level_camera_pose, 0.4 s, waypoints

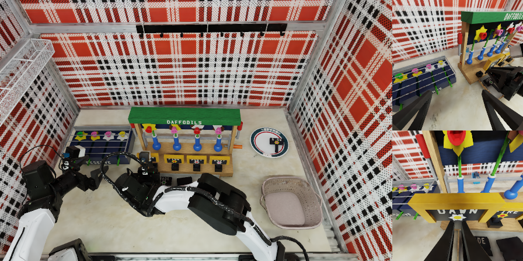R -188 759 459, -4 33 94, 100 6 1, 13. L -361 688 422, 46 35 82, 88 -1 -48, 92. Camera 877, -1 77 64, 100 1 0
R453690365496533594600506501013 L410672356546535582588499452092

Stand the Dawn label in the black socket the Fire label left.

R454695372503530595600503496000 L409672355545535582588499452093
